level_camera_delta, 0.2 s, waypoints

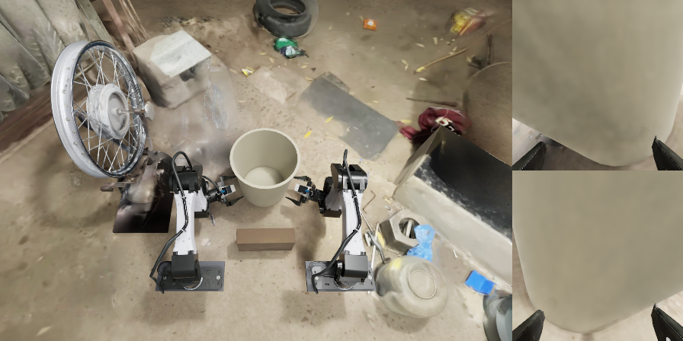R 148 1111 496, -88 21 42, 33 -37 87, 91. L -97 1110 499, 89 19 42, 33 38 -87, 91. Camera 1213, -1 88 47, 100 1 0

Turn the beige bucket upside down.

R494498498502498501501 L505499497501502499501
